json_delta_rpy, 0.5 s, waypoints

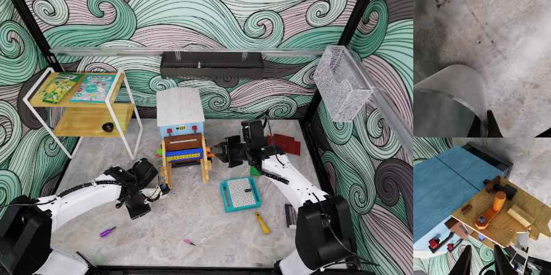R 388 -97 211, 47 66 -58, -70 -12 -71, 26. L 224 175 71, 10 4 -99, -87 -48 -11, 7. Camera -124 -68 885, 65 1 -76, 1 -100 0

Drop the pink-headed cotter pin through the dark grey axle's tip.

{"right": {"position": {"x": 0.0, "y": -0.1, "z": -0.1}, "rotation": {"roll": -0.1, "pitch": -0.1, "yaw": 0.0}}, "left": {"position": {"x": -1.9, "y": 1.3, "z": -5.7}, "rotation": {"roll": 0.4, "pitch": 0.7, "yaw": 1.1}, "grip": 0.00}}
